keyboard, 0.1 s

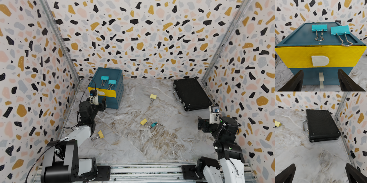R 417 664 385, 13 46 88, 98 -16 -5, 89. L -223 680 536, 14 17 98, 99 1 -14, 62. Camera 874, 2 75 66, 100 -3 0

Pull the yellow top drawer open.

L> d2 f1 w7 x1
